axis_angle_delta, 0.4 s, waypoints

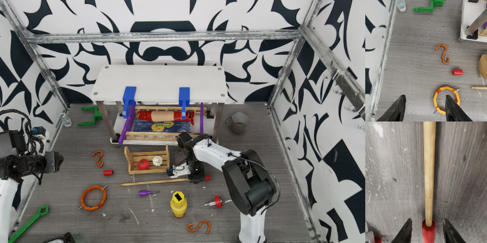R 289 -133 33, 2 -2 -100, 100 7 1, 42. L 268 371 224, 58 6 -81, 10 -100 0, 52. Camera -110 -83 889, 63 0 -77, -1 -100 -1

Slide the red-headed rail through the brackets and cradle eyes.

right position: 0.3 0.1 -2.8; rotation: 0.46 -0.89 -0.04 1.5; gripper: 4.2
left position: 0.0 0.0 0.0; gripper: 5.2
